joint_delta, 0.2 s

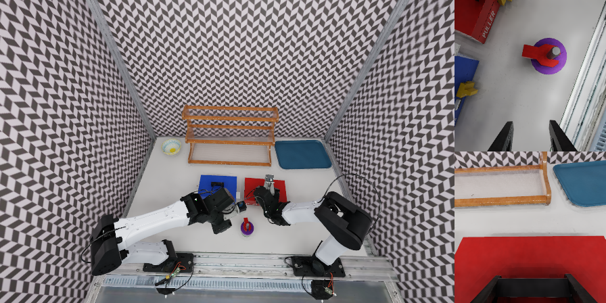R joints 47 95 32 20 43 31, 325 -123 69, 86 -6 -50, -7 -100 0, 64. L joints -59 69 51 -48 4 10, 131 65 136, 14 -38 -91, -94 -34 0, 38. Camera -139 46 908, 64 3 -77, 3 -100 -1

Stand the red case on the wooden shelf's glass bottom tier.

R500423544381503494488 L500500500500500500501
